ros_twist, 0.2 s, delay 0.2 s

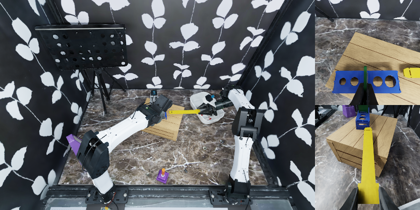R 432 -199 139, -5 89 -45, 100 8 4, 33. L 380 79 205, 72 5 -70, 8 -100 1, 4. Camera -120 63 871, 63 0 -78, 1 -100 1

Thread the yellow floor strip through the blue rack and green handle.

right_twist: {linear: {x: -0.046, y: -0.026, z: 0.007}, angular: {x: -0.01, y: -0.02, z: -0.12}}
right_gripper: {position: 0.022}
left_twist: {linear: {x: 0.001, y: -0.006, z: -0.018}, angular: {x: 0.00, y: 0.00, z: 0.00}}
left_gripper: {position: 0.000}
